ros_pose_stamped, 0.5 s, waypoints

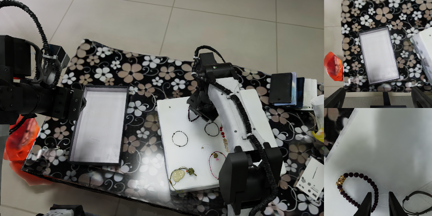R 411 -76 111, 3 1 -100, -47 -88 -2, 25. L 274 274 322, 49 1 -87, -1 -100 -2, 94. Camera 63 -19 812, 44 10 -89, 22 -97 0
right_pose: {position: {x: 0.4106, y: -0.0757, z: 0.1112}, orientation: {x: -0.971, y: 0.240, z: -0.014, w: 0.007}}
right_gripper: {position: 0.0252}
left_pose: {position: {x: 0.2741, y: 0.2743, z: 0.3224}, orientation: {x: -0.967, y: 0.008, z: -0.254, w: 0.007}}
left_gripper: {position: 0.0939}

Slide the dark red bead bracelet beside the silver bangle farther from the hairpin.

right_pose: {position: {x: 0.4123, y: -0.0742, z: 0.1021}, orientation: {x: -0.973, y: 0.228, z: -0.011, w: 0.007}}
right_gripper: {position: 0.0083}
left_pose: {position: {x: 0.2739, y: 0.2742, z: 0.3225}, orientation: {x: -0.967, y: 0.008, z: -0.254, w: 0.007}}
left_gripper: {position: 0.0940}
